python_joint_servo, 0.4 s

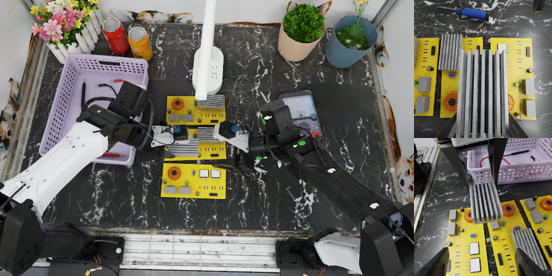R joints 26 81 46 -15 -48 -36, 244 -41 140, 3 85 -52, 99 -10 -10, 73. L joints -26 87 62 -46 30 58, 256 84 128, 3 -58 -82, -100 -3 -2, 45. Camera -2 -3 895, 35 -1 -94, 2 -100 2
right.servo_j([0.449, 1.419, 0.802, -0.262, -0.844, -0.624])
right.gripper.move(0.073)
left.servo_j([-0.446, 1.526, 1.088, -0.803, 0.527, 1.013])
left.gripper.move(0.045)

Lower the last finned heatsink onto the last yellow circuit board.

right.servo_j([0.478, 1.458, 0.843, -0.205, -0.855, -0.670])
right.gripper.move(0.076)
left.gripper.move(0.001)
